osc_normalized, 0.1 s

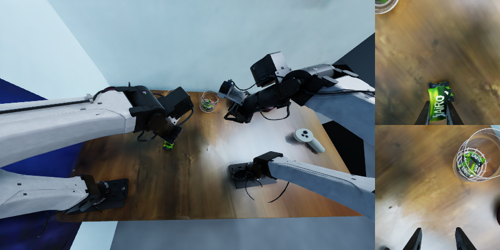R 221 -214 138, 25 31 -92, 77 -63 -1, 43. L 180 31 87, 17 -12 -98, -65 -76 -2, 21. Camera 6 7 520, 42 -11 -90, -12 -99 6

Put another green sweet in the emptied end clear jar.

[-0.053, 0.140, -0.041, -0.021, 0.013, 0.014, 0.09, 0.116, 0.097, 0.041, -0.004, 0.002, -0.038, 0.90]
